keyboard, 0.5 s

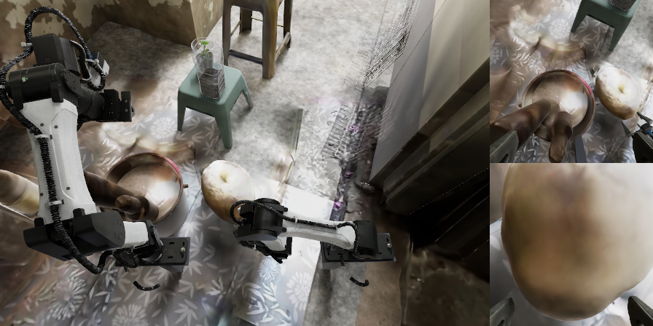R -6 1072 313, -45 57 69, 83 -2 56, 94. L -326 539 426, -1 87 49, 100 -1 4, 94. Camera 1188, 0 88 47, 100 0 0

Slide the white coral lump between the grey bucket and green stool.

R> a8 r6 w41 i1 q2 j1
